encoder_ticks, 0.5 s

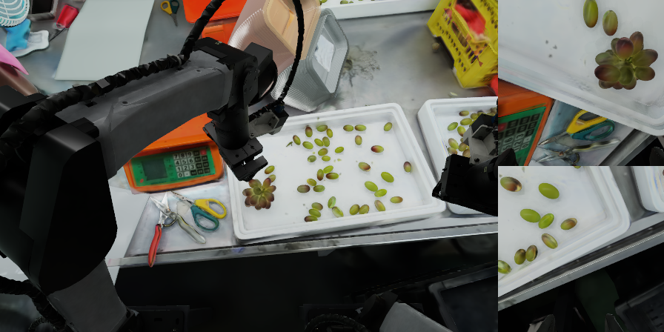R joints -36 78 58 -62 -3 -15, 207 -352 191, 15 -5 -99, -35 -94 -1, 34. L joints -32 114 88 -66 0 25, 309 16 146, -3 2 -100, -84 -54 1, 92. Camera 50 -29 654, 43 3 -90, -1 -100 -4
1639,2930,2707,1346,2017,1874,34,1680,3344,3052,1293,2044,2331,92

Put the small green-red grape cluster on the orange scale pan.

1639,2930,2707,1346,2017,1874,34,1618,3372,2989,1397,2045,2197,93
